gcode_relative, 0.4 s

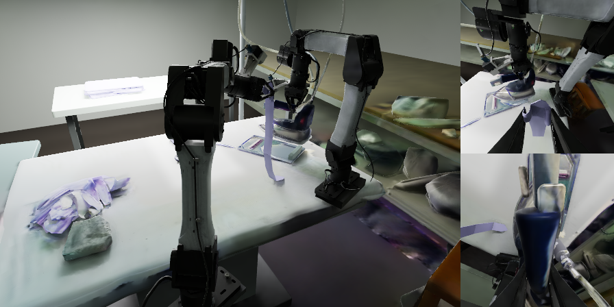R 237 -372 212, 3 2 -100, 26 -97 -1, 29. L 209 -160 326, -22 -92 -32, -98 20 10, 37. Camera -316 541 580, 61 -63 -47, -72 -70 0

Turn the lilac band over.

T1 G91 G1 X0.0 Y0.0 Z0.0 A0.0 B0.0 C0.0 S0.0
T2 G91 G1 X17.6 Y67.4 Z-65.5 A2.5 B-0.5 C-0.2 S0.0
